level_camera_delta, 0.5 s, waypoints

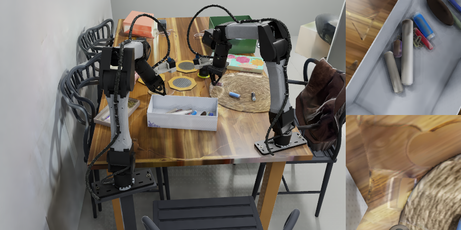R 180 761 1268, -11 99 0, 45 5 89, 16. L -52 727 1148, 49 85 20, 40 -2 -92, 37. Camera 873, 0 60 80, 100 1 0

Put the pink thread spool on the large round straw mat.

R572505577508498502496 L555534504499502528495
